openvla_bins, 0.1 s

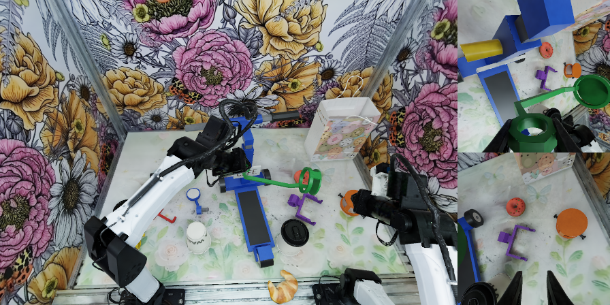R 389 140 692, 1 -1 100, 96 27 -1, 26. L 42 45 723, 58 21 79, 81 -24 -53, 43. Camera 860, 0 -64 -77

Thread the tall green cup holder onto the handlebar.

130 128 128 126 130 126 72 121 124 128 134 126 141 81
